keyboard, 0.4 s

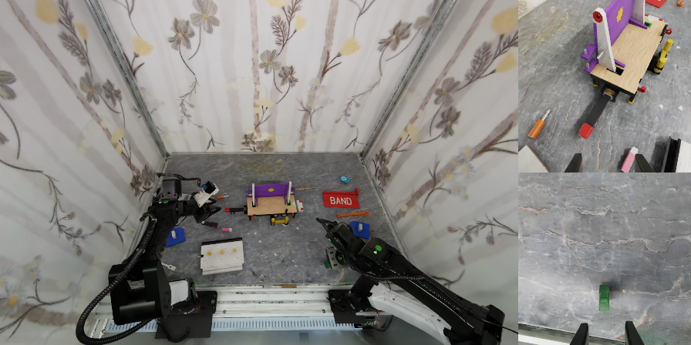R 283 791 259, -7 95 32, 98 -1 22, 27. L -163 723 429, 68 59 43, 54 -1 -84, 37. Camera 893, 1 77 64, 100 -1 0

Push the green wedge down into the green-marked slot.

R> a2 f1 w2 i1 j1 x1 L> f1
